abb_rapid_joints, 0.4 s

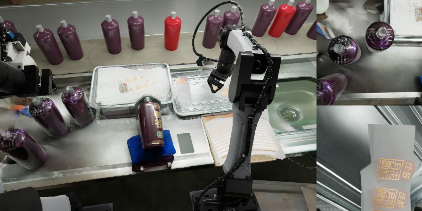R joints -13 131 116 -74 2 -59, 438 -336 77, 1 -4 -100, 72 -69 4, 92. L joints 13 76 98 -84 7 12, 272 272 314, 48 -2 -88, -1 -100 1, 93. Camera -113 4 711, 59 -8 -80, -13 -99 1
T_ROB_R: MoveAbsJ [-12.7,130.7,115.7,-73.7,2.5,-58.9], vmax, fine, tool0;
T_ROB_R: g_MoveTo 92.4;
T_ROB_L: MoveAbsJ [13.0,76.3,98.3,-84.1,7.0,12.0], vmax, fine, tool0;
T_ROB_L: g_MoveTo 93.2;

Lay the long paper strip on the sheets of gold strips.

T_ROB_R: MoveAbsJ [-15.9,128.5,111.6,-69.1,1.8,-66.8], vmax, fine, tool0;
T_ROB_R: g_MoveTo 93.2;
